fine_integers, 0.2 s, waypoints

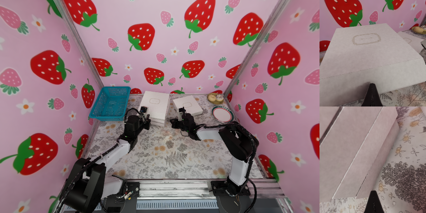R 414 -2 61, 65 59 -49, 27 -77 -58, 0. L 384 163 173, 86 -39 -32, -42 -91 -1, 0. Camera -51 89 798, 64 -1 -77, -1 -100 0
41430,-236,6076,-22443,-152,-9823,0,38426,16284,17261,23207,-5175,16666,0

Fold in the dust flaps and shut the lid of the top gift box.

44094,214,4695,-22387,-464,-9535,0,39332,16067,16088,22790,-5223,16909,0
